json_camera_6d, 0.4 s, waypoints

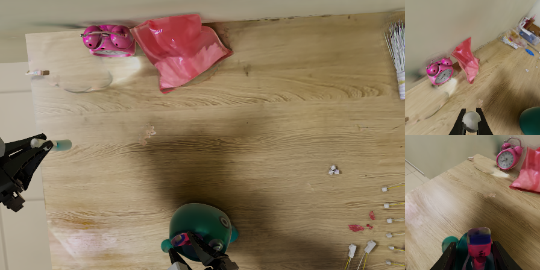R -34 197 718, -57 -70 43, 71 -68 -17, 45. L -238 14 599, 72 -60 35, 68 70 -20, 13. Camera 809, -5 13 -99
{"right": {"position": [-0.034, 0.197, 0.718], "rotation": [-0.410, -0.211, -0.887, 0.713, -0.681, -0.168], "gripper": 0.045}, "left": {"position": [-0.238, 0.014, 0.599], "rotation": [0.127, -0.386, -0.914, 0.683, 0.702, -0.202], "gripper": 0.013}}

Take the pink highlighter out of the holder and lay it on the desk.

{"right": {"position": [-0.040, 0.185, 0.715], "rotation": [-0.405, -0.207, -0.891, 0.721, -0.671, -0.171], "gripper": 0.044}, "left": {"position": [-0.238, 0.014, 0.599], "rotation": [0.128, -0.385, -0.914, 0.683, 0.702, -0.200], "gripper": 0.000}}
